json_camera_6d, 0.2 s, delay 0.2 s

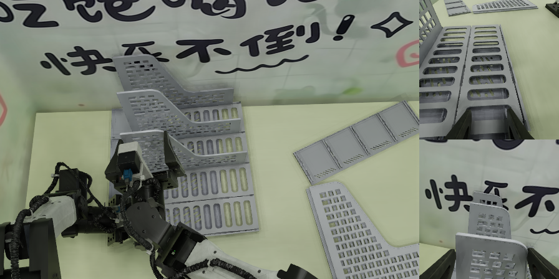R -122 5 855, -12 -92 38, 98 -18 -12, 83. L -131 183 1029, 90 11 43, 6 93 -36, 40. Camera 1050, 0 -36 -93
{"right": {"position": [-0.122, 0.005, 0.855], "rotation": [-0.173, -0.355, -0.919, 0.977, -0.177, -0.116], "gripper": 0.083}, "left": {"position": [-0.131, 0.183, 1.029], "rotation": [0.435, -0.347, -0.831, 0.061, 0.932, -0.358], "gripper": 0.040}}

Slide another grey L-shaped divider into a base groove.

{"right": {"position": [-0.120, 0.012, 0.851], "rotation": [-0.179, -0.355, -0.918, 0.976, -0.180, -0.121], "gripper": 0.094}, "left": {"position": [-0.136, 0.192, 1.040], "rotation": [0.491, -0.348, -0.799, 0.052, 0.927, -0.372], "gripper": 0.040}}
